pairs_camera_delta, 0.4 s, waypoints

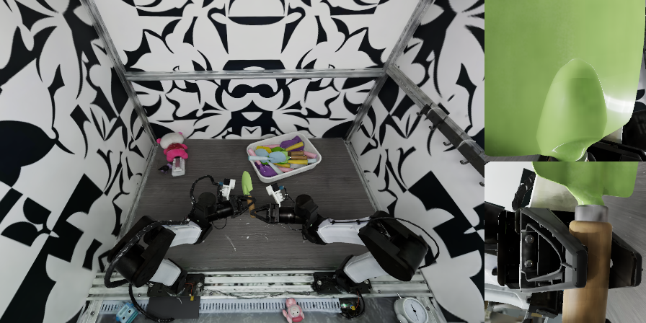R 46 192 763, -99 -3 15, 13 34 93, 43. L 38 154 792, 94 -22 27, 15 -46 -88, 22. Camera 884, 0 -63 -78

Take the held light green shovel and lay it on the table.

R: position x=+74 y=-31 z=+24 rotation rx=+9.5 ry=+6.2 rz=-3.2 grip=+1 | L: position x=-18 y=+4 z=-5 rotation rx=-0.7 ry=-1.7 rz=+1.8 grip=-22
